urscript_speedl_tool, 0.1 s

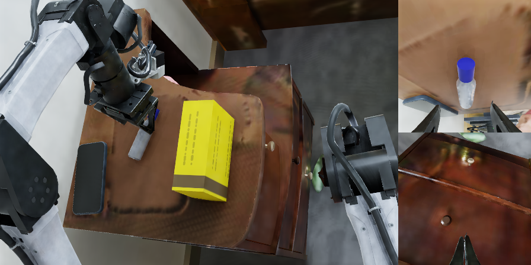R -129 1072 235, -59 77 24, -1 29 -96, 0. L -406 649 269, -15 94 -31, 90 0 -43, 58. Camera 1196, -37 87 31, 92 39 0

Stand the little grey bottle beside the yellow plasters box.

speedl(in_tool([0.000, 0.000, 0.000, 0.00, 0.00, 0.00]), a=5) # right
rq_move(255) # right
speedl(in_tool([0.000, 0.008, 0.067, -0.01, 0.00, -0.07]), a=5) # left
rq_move(92) # left
